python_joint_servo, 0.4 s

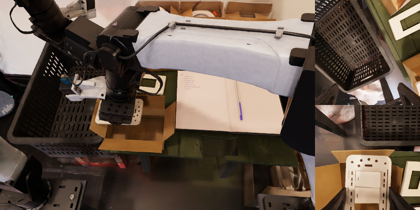R joints 66 122 110 -62 -2 -24, 185 132 109, 7 26 -96, 100 1 8, 64. L joints -6 96 86 -74 3 25, 322 265 155, 11 -7 -99, -53 -85 0, 94. Camera -78 -1 552, 53 8 -84, 8 -100 -4
right.servo_j([1.160, 2.135, 1.915, -1.078, -0.032, -0.425])
right.gripper.move(0.064)
left.servo_j([-0.112, 1.669, 1.499, -1.287, 0.058, 0.438])
left.gripper.move(0.094)

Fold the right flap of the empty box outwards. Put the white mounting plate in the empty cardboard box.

right.servo_j([1.155, 2.074, 1.810, -1.050, -0.030, -0.429])
right.gripper.move(0.053)
left.gripper.move(0.095)
